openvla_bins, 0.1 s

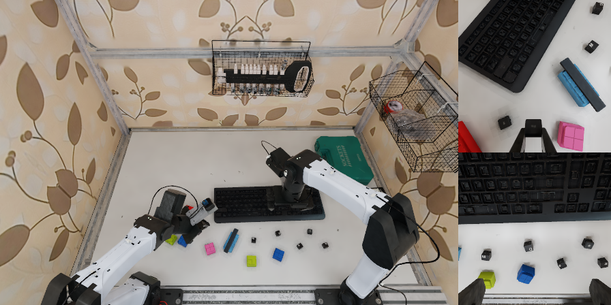R 192 186 839, 1 64 77, 100 0 -1, 94. L -85 245 845, 57 23 79, 52 65 -55, 14. Camera 905, -1 -63 -78

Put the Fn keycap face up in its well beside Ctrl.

128 128 128 128 128 128 255 128 128 128 128 128 128 0
